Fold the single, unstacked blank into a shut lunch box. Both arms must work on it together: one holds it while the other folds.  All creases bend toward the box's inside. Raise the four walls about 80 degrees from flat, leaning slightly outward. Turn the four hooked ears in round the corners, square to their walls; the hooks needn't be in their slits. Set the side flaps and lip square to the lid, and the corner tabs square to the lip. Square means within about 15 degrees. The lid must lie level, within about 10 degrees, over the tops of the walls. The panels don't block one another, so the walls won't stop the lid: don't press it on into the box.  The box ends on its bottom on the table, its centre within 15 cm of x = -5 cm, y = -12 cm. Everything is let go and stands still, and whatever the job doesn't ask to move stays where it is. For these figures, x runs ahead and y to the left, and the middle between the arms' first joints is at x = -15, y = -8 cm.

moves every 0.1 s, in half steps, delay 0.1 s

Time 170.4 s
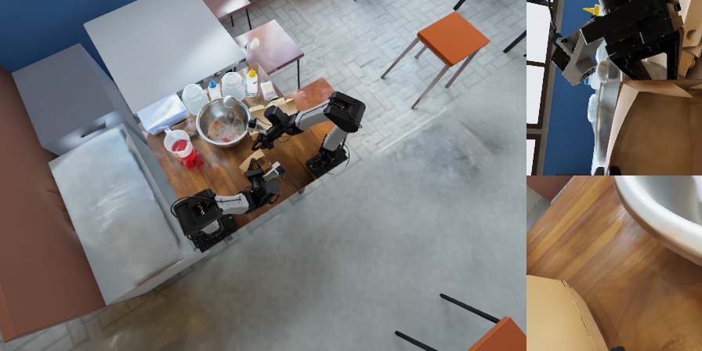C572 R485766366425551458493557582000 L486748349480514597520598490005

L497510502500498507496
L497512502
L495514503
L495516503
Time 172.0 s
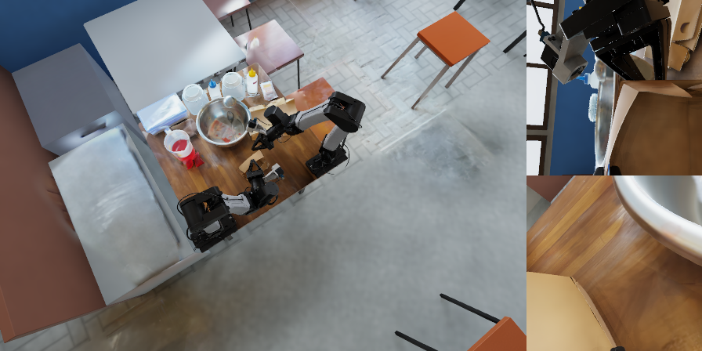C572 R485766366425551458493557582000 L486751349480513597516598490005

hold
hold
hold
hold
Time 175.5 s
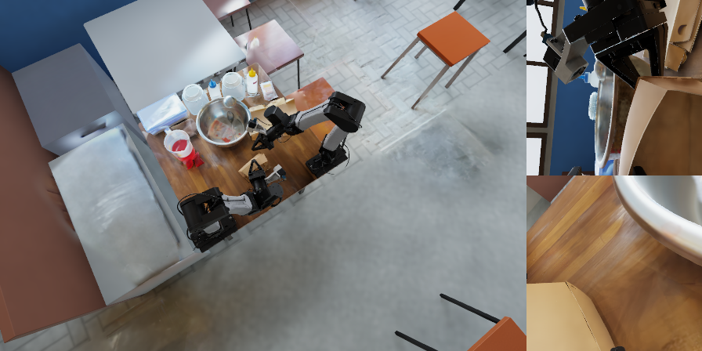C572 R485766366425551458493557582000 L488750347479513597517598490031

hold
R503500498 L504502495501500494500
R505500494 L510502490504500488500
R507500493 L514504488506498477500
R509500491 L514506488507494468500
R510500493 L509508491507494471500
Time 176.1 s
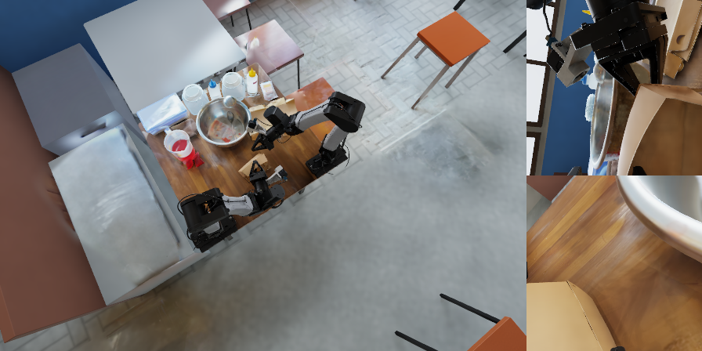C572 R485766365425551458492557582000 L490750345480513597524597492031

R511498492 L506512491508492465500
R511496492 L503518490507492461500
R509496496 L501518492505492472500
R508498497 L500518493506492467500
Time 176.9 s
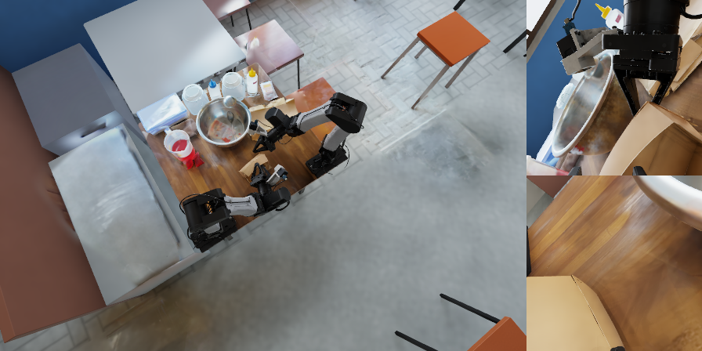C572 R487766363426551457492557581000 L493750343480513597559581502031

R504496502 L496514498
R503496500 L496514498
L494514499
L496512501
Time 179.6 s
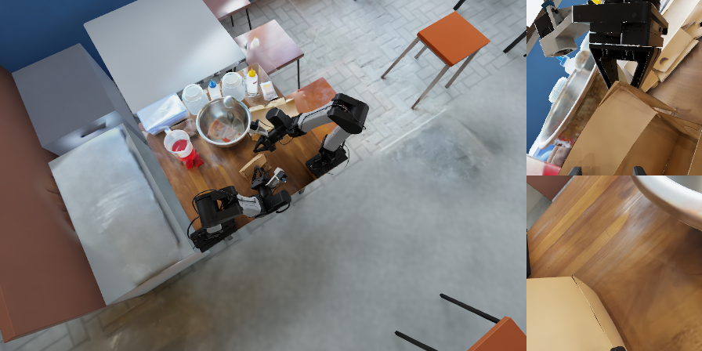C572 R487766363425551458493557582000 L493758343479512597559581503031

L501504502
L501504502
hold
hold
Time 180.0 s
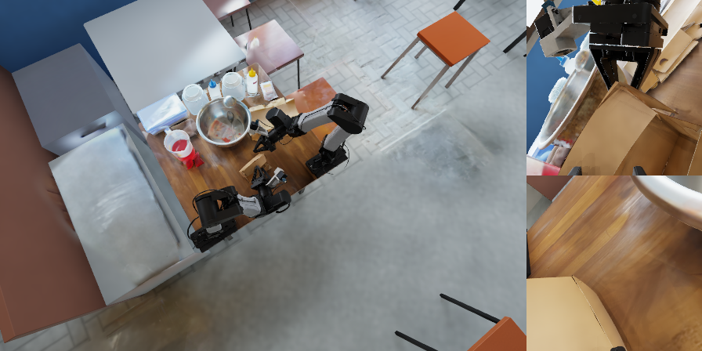C572 R487766363425551458493557582000 L493758343479512597559581503031

hold
R509494506497502500500 L505500494498500497500
R518488512493504497500 L511498488
R531482517479508495500 L515490482493498490500
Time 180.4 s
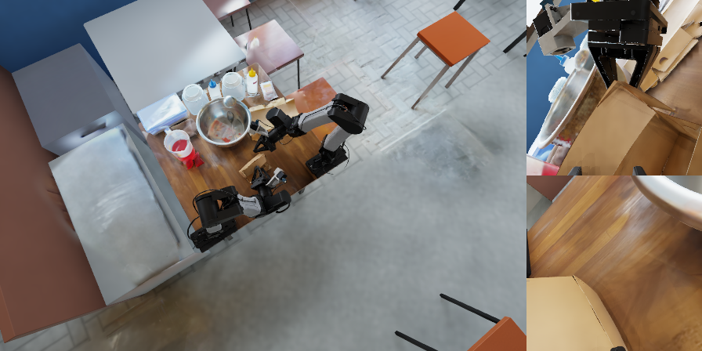C572 R488765364424550459493557582000 L492758343478513597559581503031

R543482519466514490500 L516480481490496482500
R555486515452516484500 L506470484484492474500
R559486508445516480500 L491466484475490468500
R562486501442516480500 L475464496472488463468
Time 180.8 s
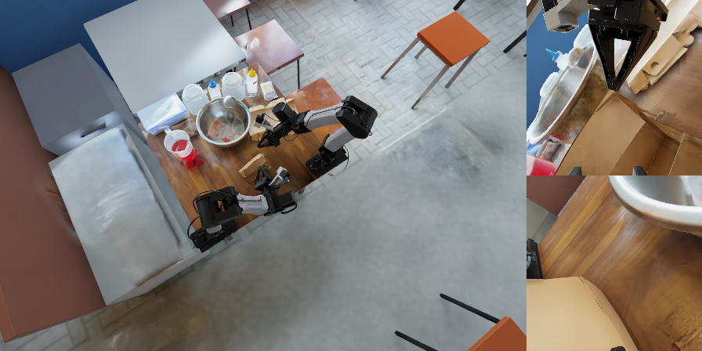C572 R494761369421546459502568573000 L496755341478521595567574500031

R564488494439516479500 L467464506470486460468
R565494489437516480500 L459474521471486462488
R558498486441514482500 L461482532470488465500
R546500482451510486500 L472488527477492470500
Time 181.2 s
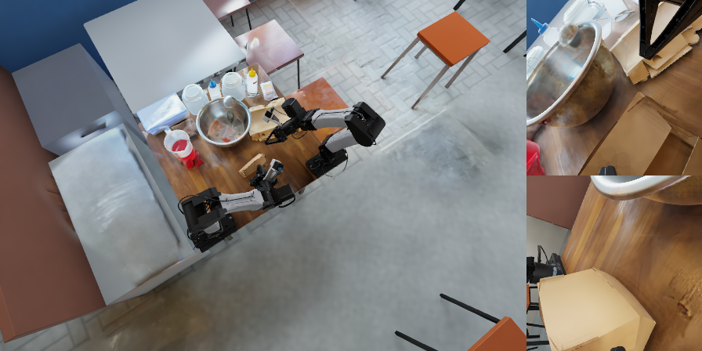C572 R502758370419541457514583554000 L491751344476538589581559497000

R536498482456508487500 L482492523481498477500
R531498485460508489500 L491494519485502481500
R528498488463508489500 L491492519489502484500
R526500489467506491500 L491492516490500485500
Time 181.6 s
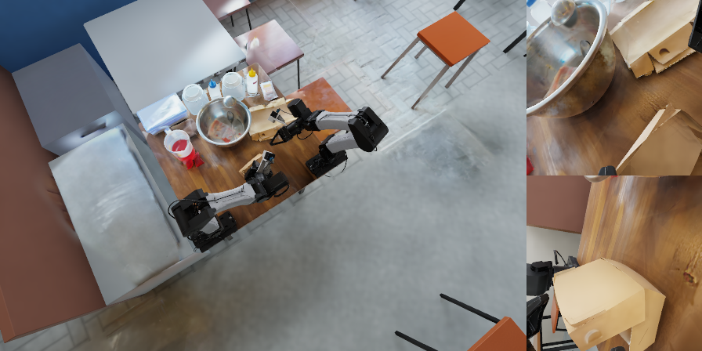C572 R506758369419538456519589541000 L487751347477546585586551496000

R521500488473504492500 L494492512494502487500
R521500488473504492500 L494494509495502489500
R521500488471506491500 L494492509495502489500
R524500488470508492500 L492492510496500491500
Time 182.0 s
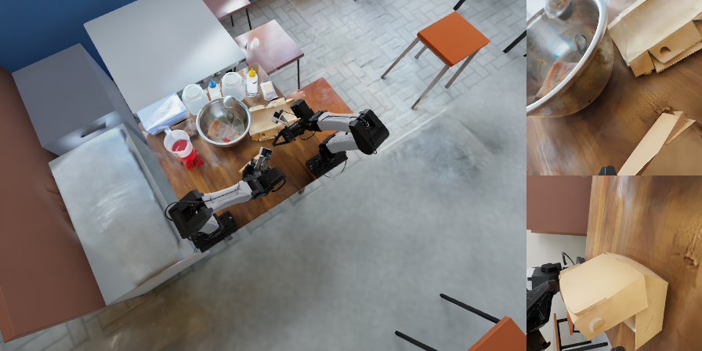C572 R509758369418535455523592531000 L486751349478551583588547494000

R522500490470508492500 L492492510499500491500
R516500491477504494500 L497492507500502493500
R510498493482502495500 L500490503500502493500
R507498493485500496500 L501488502501502494500
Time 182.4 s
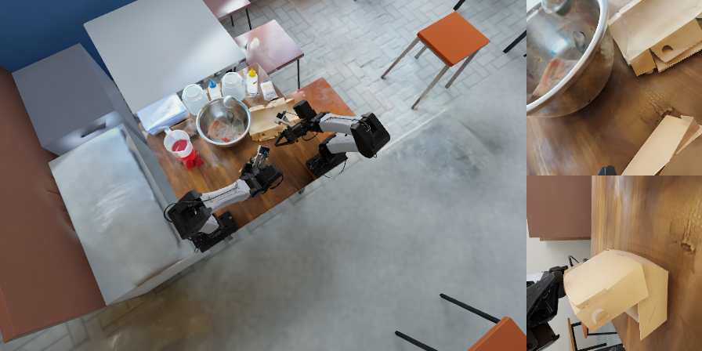C572 R511758368417534455526594523000 L485752351479553582589545494000

R505498494488500496500 L500486500
R504498495489500498500 L500486500
R505498497489500498500 L500486500
R503498498492500499500 L500488500
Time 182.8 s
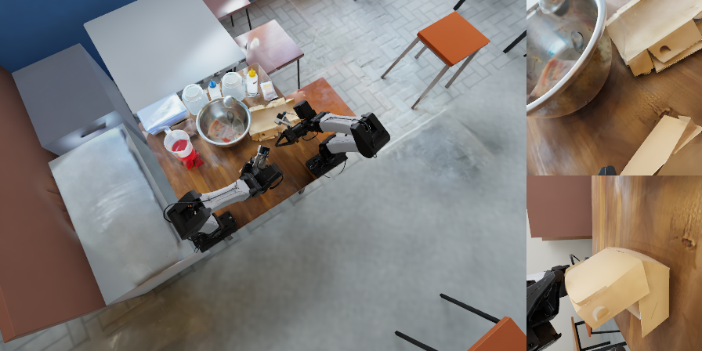C572 R511758368417533455526594521000 L485751351480553582589544493000

R503500498493500497500 L498494501
hold
hold
hold
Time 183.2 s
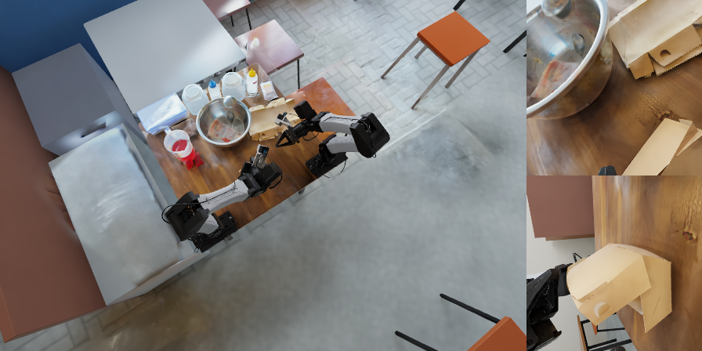C572 R512758367418532453528595517000 L485750351481553583590543493000

R497498502
R497498502
R497498502
R497498502
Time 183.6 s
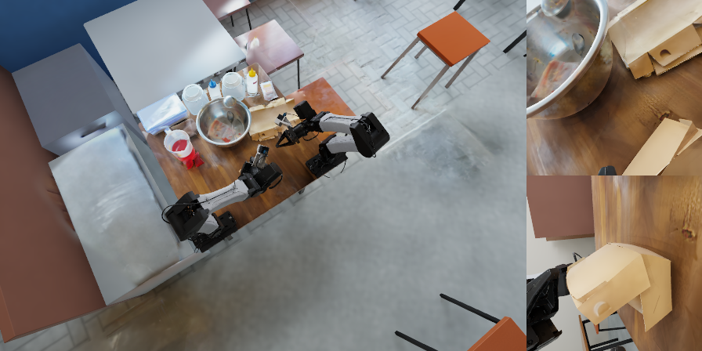C572 R512758367418532453528595516000 L485751351481553583590543493000

R497498502
R497498502
hold
hold
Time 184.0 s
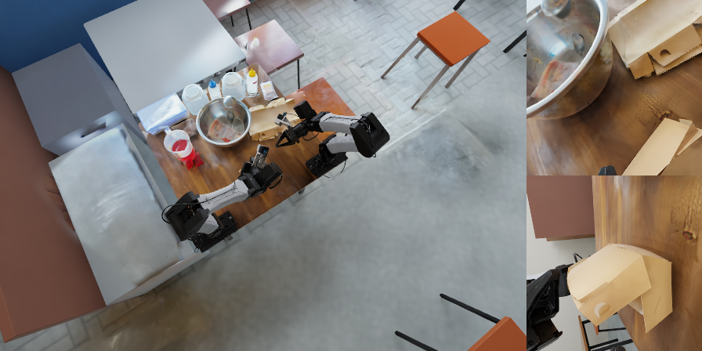C572 R512758367418532453528595517000 L485751351481553583590543493000

hold
hold
hold
L509496489500502510500
L520492479499506520500
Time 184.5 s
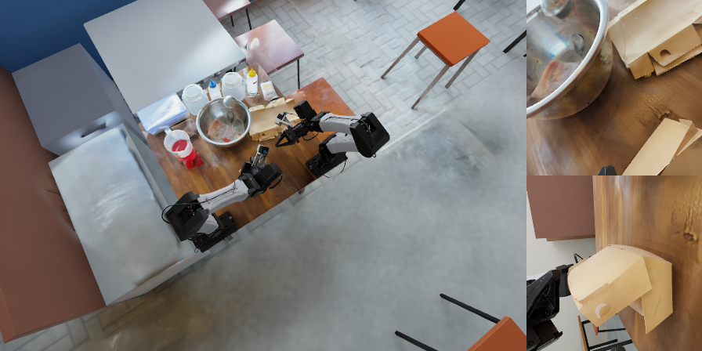C572 R512758367417532454527595517000 L485751351481553582590543493000

L530492467500510534500
L536492460502512545500
L530502459502510552500
L524504461503510557500
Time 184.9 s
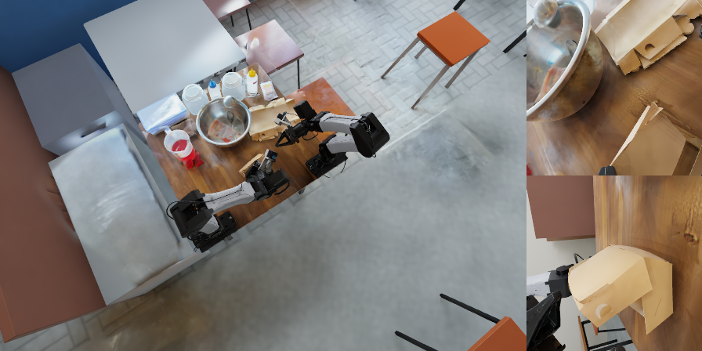C572 R512757367417532454527595517000 L491750346480552583582555485000

L515508470504510558540
L510510476506510557540
L500514486507510559537
L497514495507512556513
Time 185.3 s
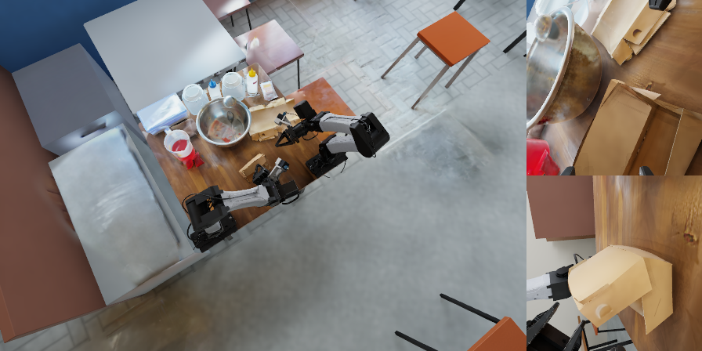C572 R512758367417532454527595517000 L495754340473546585561576478045

L496504501507510541507
L495500503508510539500
L493504505506512540500
L492512506504514544500
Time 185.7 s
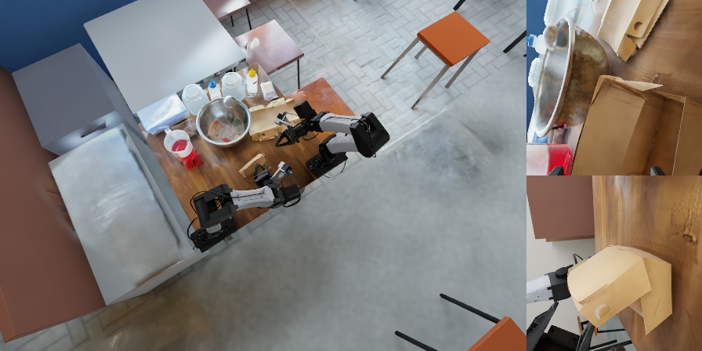C572 R512758367417532454527595517000 L494754341470541586549584477052

L492512503504510537500
L492508506504512541500
L491506509505514545500
L490506510505512543500
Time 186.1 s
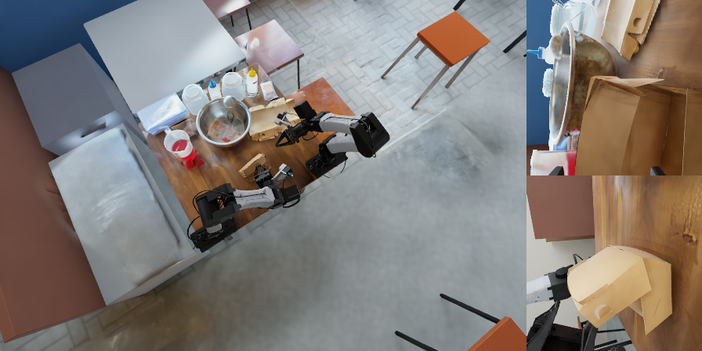C572 R512758367417532454527595517000 L494756342470536589532591474052

L493504507505508531500
L496500505505504521500
L495502503503502515500
L492504503505500514500
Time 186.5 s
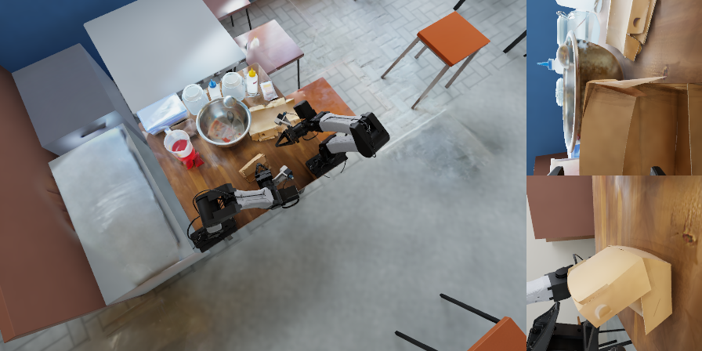C572 R512758367417532454527595517000 L494756342471533590523594474052

L491504501504500512500
L493504500502500510500
L494502499502500506500
hold
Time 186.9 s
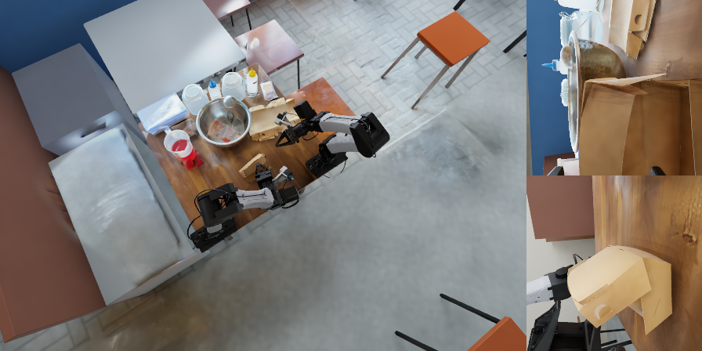C572 R512758367417532454527595517000 L493756343470530590519595475052

hold
hold
hold
L493504507
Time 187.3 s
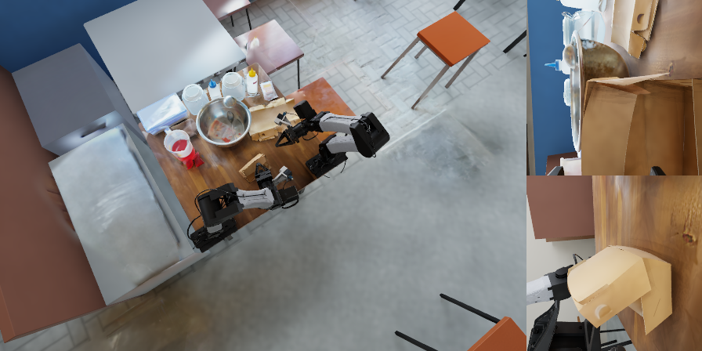C572 R512758367417532454527595517000 L493756343469529591518595475052

L486504515
L482504523
L487496526
L496488525503502490500
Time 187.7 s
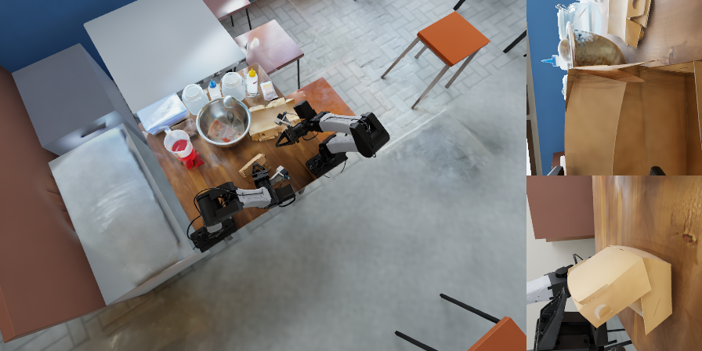C572 R512758367417532454527595517000 L488759345467529590514596474052

L502490523502502489500
L504492519502504489500
L506494515500504490500
L510494510500504490484
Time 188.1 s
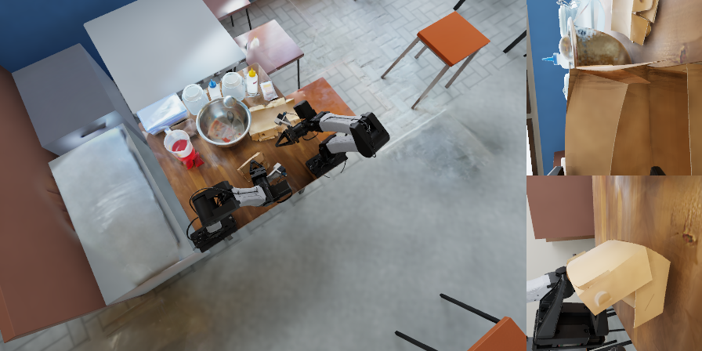C572 R512758367417532454527595517000 L486759347466528590514596475052

L513492508499504488484
L513492505499504488492
L512494504499504488500
L512494504499504488500
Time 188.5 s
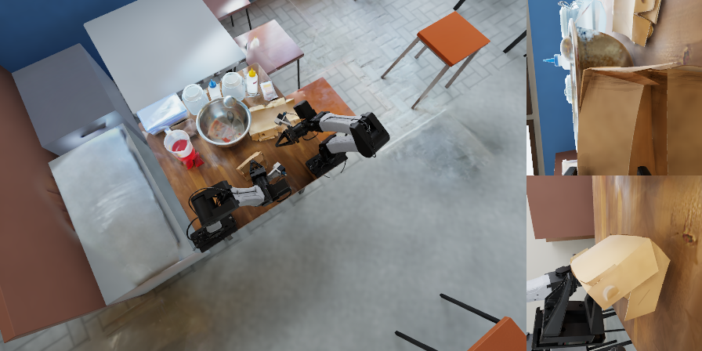C572 R512758367417532454527595517000 L486759348466528590513596476036

L511494502499502488500
L511494502499502488500
L510498498499502491500
L512500496500500493500
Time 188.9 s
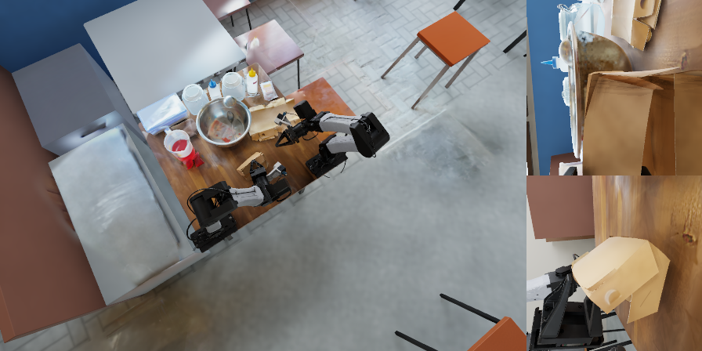C572 R512758367417532454527595517000 L487759348468529590516595475036

L513502494
L513502491
L516506491
L518510487
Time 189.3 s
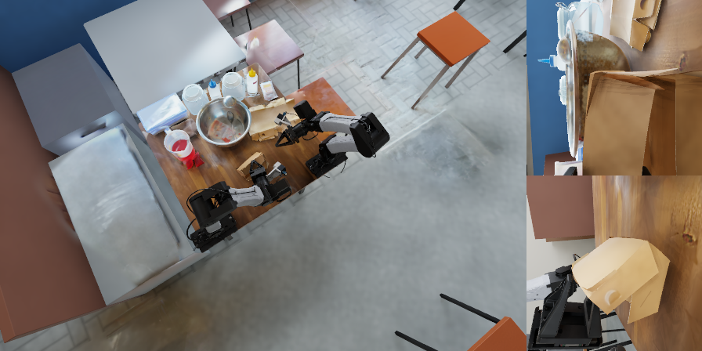C572 R512758367417532454527595517000 L487759348468530590519595475036

L518512487
L516512489
L514510488
L513508491
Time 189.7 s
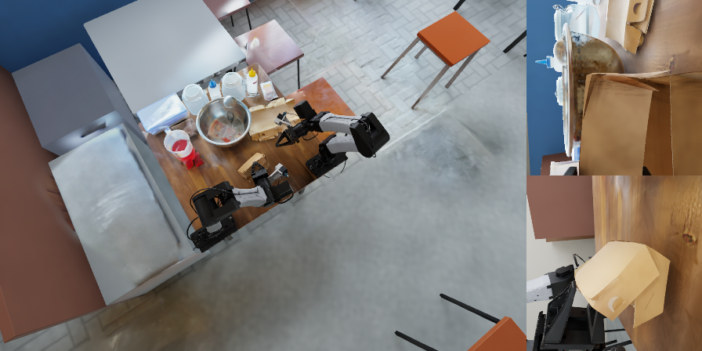C572 R512758367417532454527595517000 L489760346469531590520595474036

L511508492
L508506494
L507504495
L505504497
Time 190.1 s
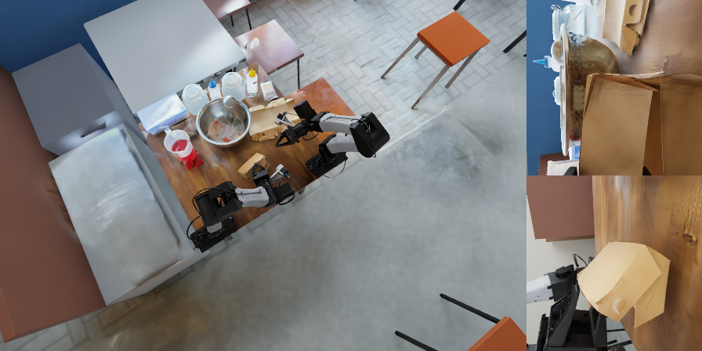C572 R512758367417532454528595517000 L490761346469531590521594474036

L505502497502500506500
L506502498502502506500
L504500499
L502498499
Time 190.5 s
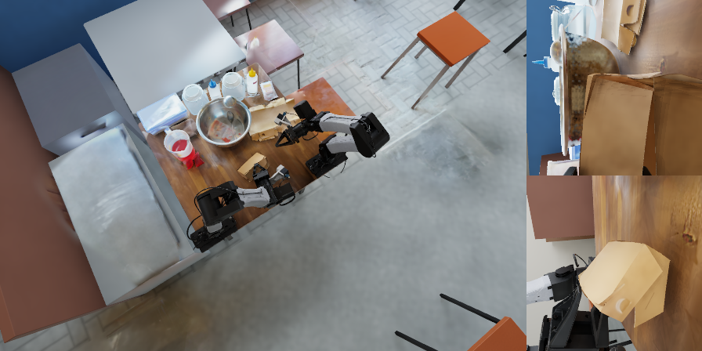C572 R512758367417532454528595517000 L490761345469531590520595474036

hold
hold
hold
hold
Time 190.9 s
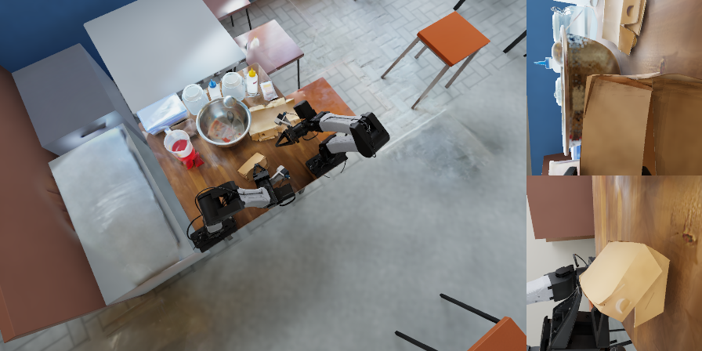C572 R512758367417532454528595517000 L490761345469530590518595475036

hold
hold
hold
L505502497
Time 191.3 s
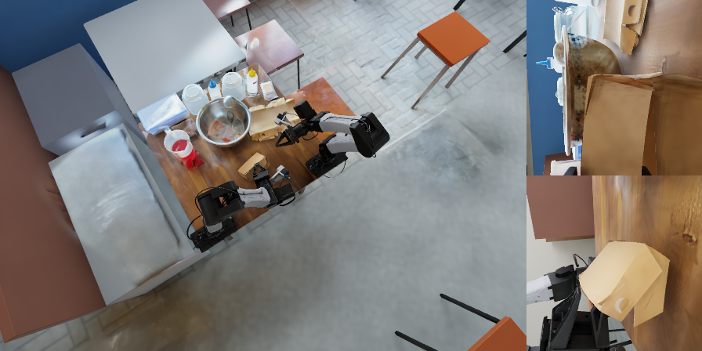C572 R512758367417532454528595517000 L490761345469530590518595475036

L509502491
L516506484500498500506
L517508479502498499506
L517508471
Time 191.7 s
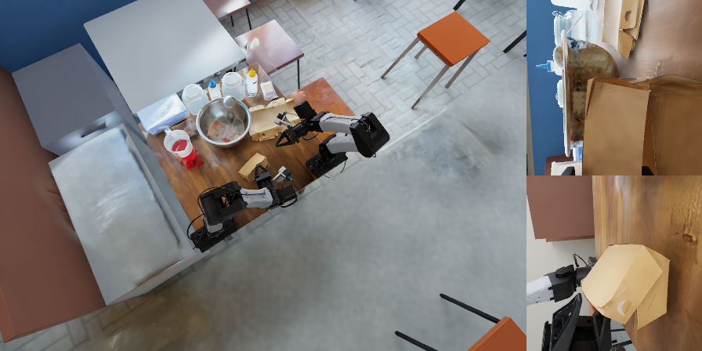C572 R512758367417532454528595517000 L493761344470530591517595475040

L513506466
L510500466
L509494467
L501484473495494496500
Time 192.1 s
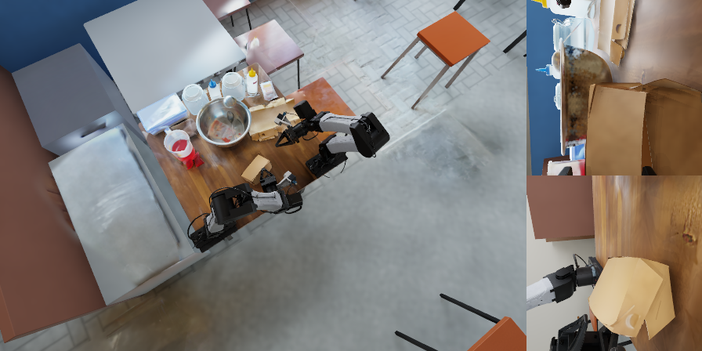C572 R512758367417532454528595517000 L498763339471529591519595475042

L496476476488492494500
L487472485480492489460
L483466490474490484460
L476464500472492481480
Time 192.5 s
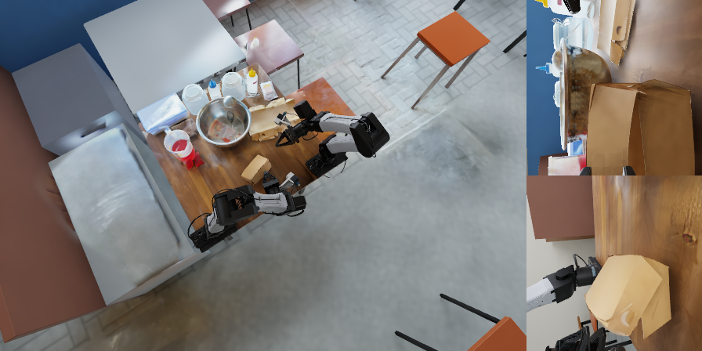C572 R512758367417532454528595517000 L500759336471534589523593472000

L472468509469492480500
L466488521471494486500
L467506523474496491500
L471518518479500495500
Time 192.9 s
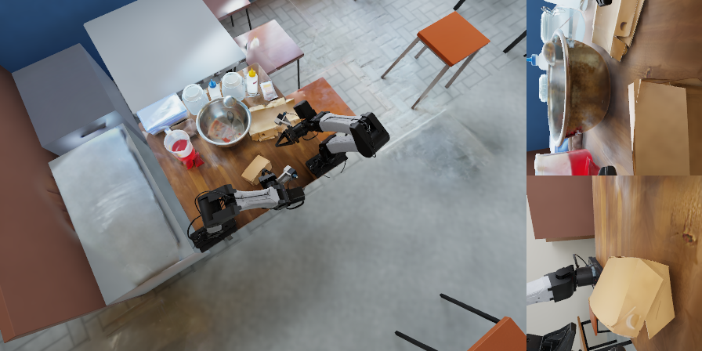C572 R512758367417532454528595517000 L497753340471545584534587465000

L478522513483502497500
L484516509487502495500
L487510509488502494500
L486510508491500494500
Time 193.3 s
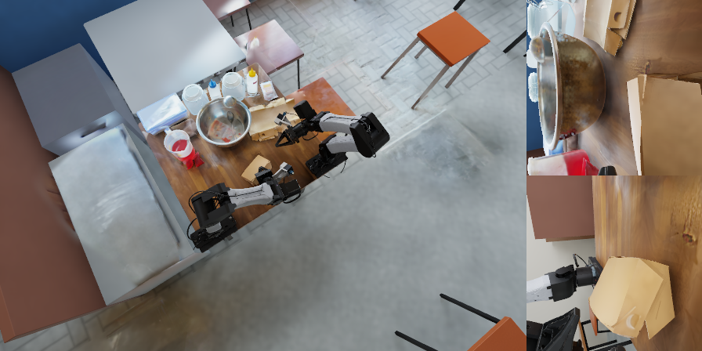C572 R512758367417532454528595517000 L494755342471549582533586460000

L482510510491500494500
L482512510491500494500
L485510506491500494500
L490506502494500495500
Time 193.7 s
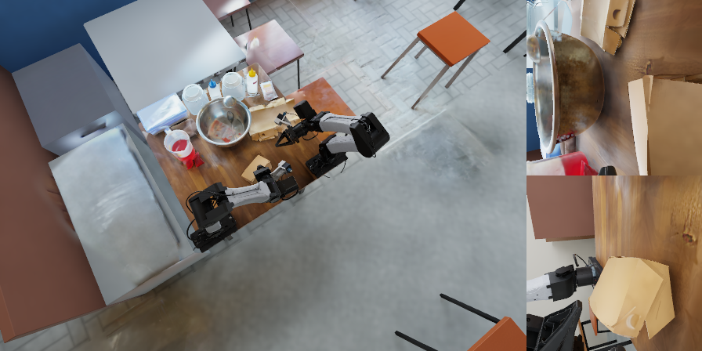C572 R512758367417532454528595517000 L493756344471550581533585459000

L493506497494500495500
L492506496494500495500
L492506496494500495500
L492506496494500495500
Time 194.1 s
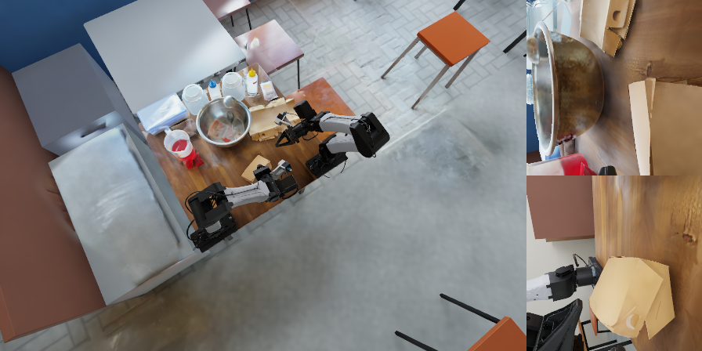C572 R512758367417532454528595517000 L493756345472551581533585459000

L493504497495498496500
L496502498
hold
hold
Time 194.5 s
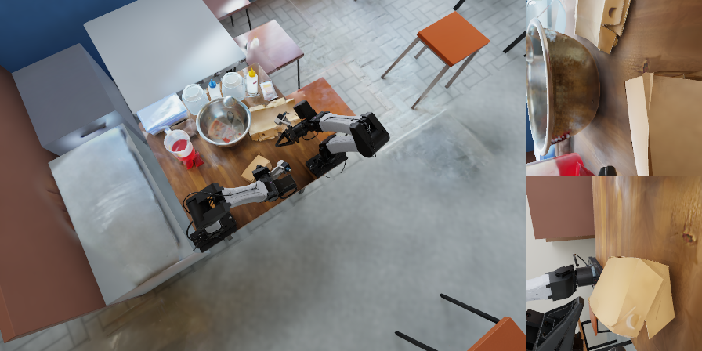C572 R512758367417532454528595517000 L492757344473553580535583457000

hold
hold
hold
hold
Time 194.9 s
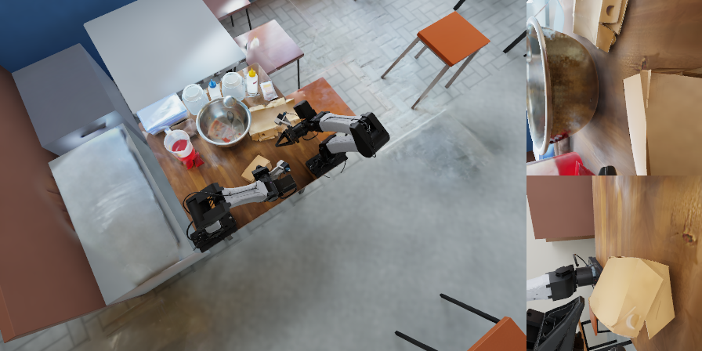C572 R512758367417532454528595517000 L492757344472554580535583456000

hold
hold
L506504498
L510508493
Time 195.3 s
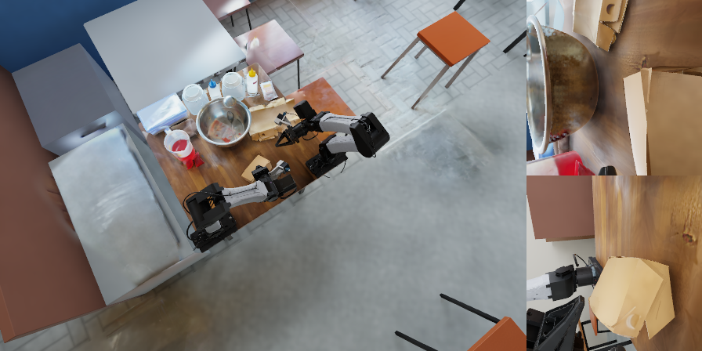C572 R512758367417532454528595517000 L491757344472554580535583457000

L511514492
L514520492
L514524492
L516526491
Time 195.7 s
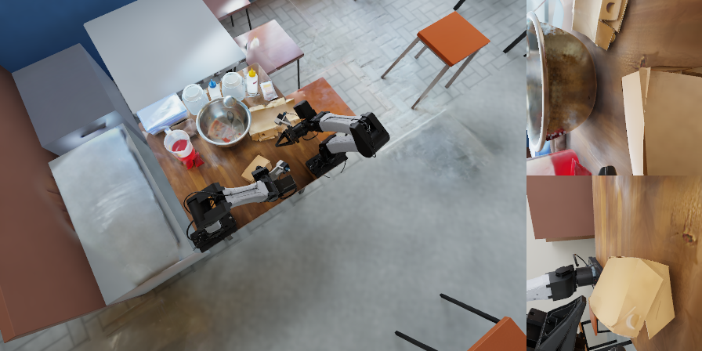C572 R512758367417532454528595517000 L491758343471554579537583457000

L517526493
L519530492
L520532493
L520534493
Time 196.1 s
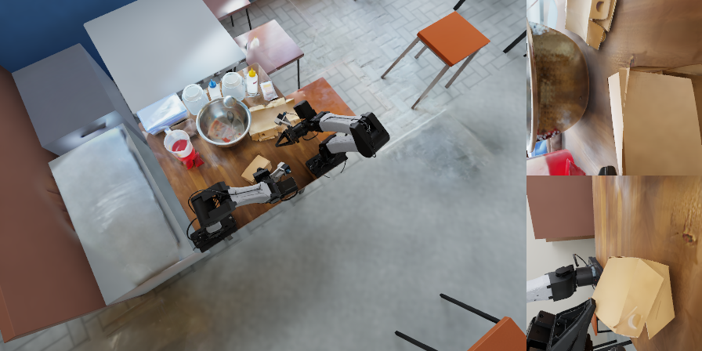C572 R512758367417532454528595517000 L493761342471554579537582457000

L514526495
L512524496
L512524496
L511526495
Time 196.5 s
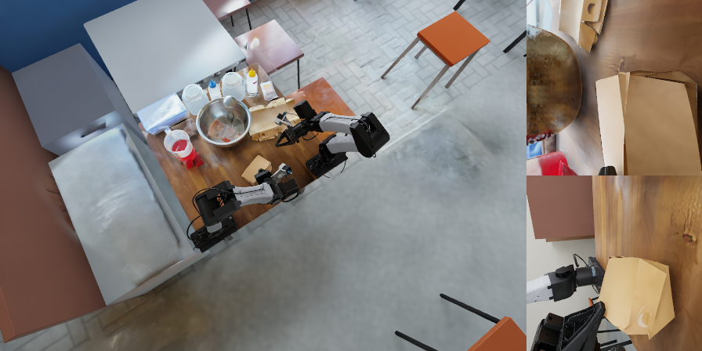C572 R512758367417532454528595517000 L494764342471554579538582457000

L508528494
L507526495
L505526494
L504526495
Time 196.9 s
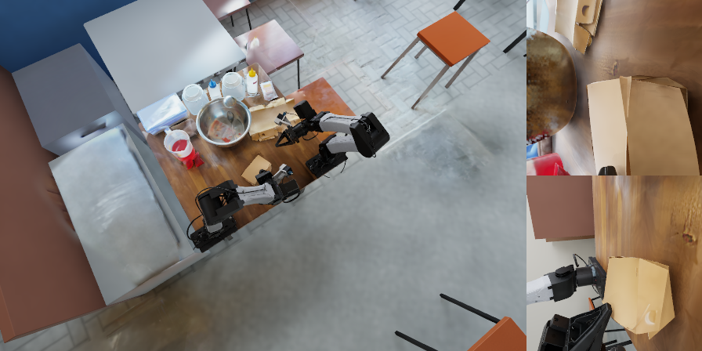C572 R512758367417532454528595517000 L495766342472554579538582457000

L503522493501504504500
L501518494501504504500
L501514494501504504500
L504512495501504504500
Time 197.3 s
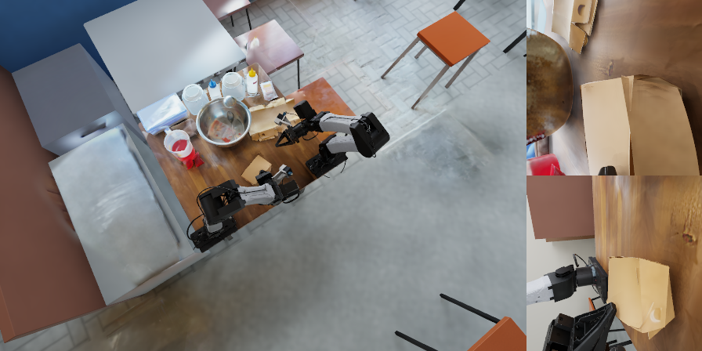C572 R512758367417532454528595517000 L495767342472554579538582458000

L504512495500504507500
L502510496500504507500
L499508498500502507500
hold
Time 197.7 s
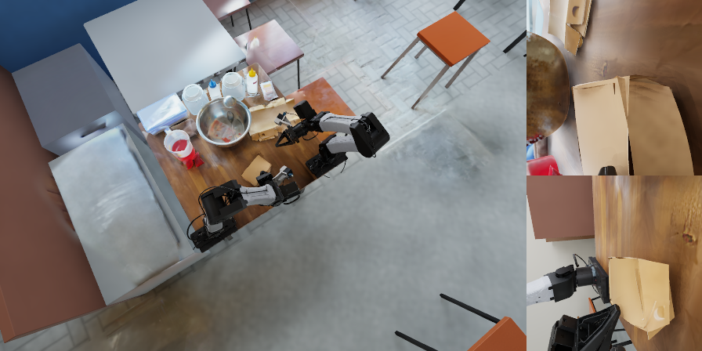C572 R512758367417532454528595517000 L496769341472554579537582457000

hold
hold
hold
hold
